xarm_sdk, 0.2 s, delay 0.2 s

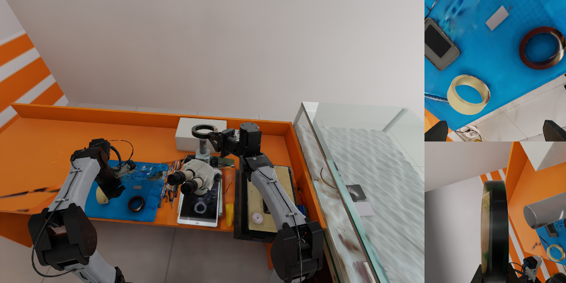R 485 -16 337, 60 76 -23, -34 -2 -94, 19. L 334 378 152, 12 14 -98, -65 -74 -18, 91. Camera -42 -39 875, 68 2 -73, 7 -100 3
right.set_servo_cartesian([485.4, -16.4, 337.2, -103.9, 14.0, -41.7])
right.set_gripper_position(173)
left.set_servo_cartesian([334.4, 377.8, 151.9, -169.4, 0.2, -41.3])
left.set_gripper_position(843)

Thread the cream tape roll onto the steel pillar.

right.set_servo_cartesian([471.0, -141.9, 368.0, -103.5, 6.6, -56.8])
right.set_gripper_position(38)
left.set_servo_cartesian([361.9, 419.1, 163.9, -177.4, 28.0, -66.3])
left.set_gripper_position(849)
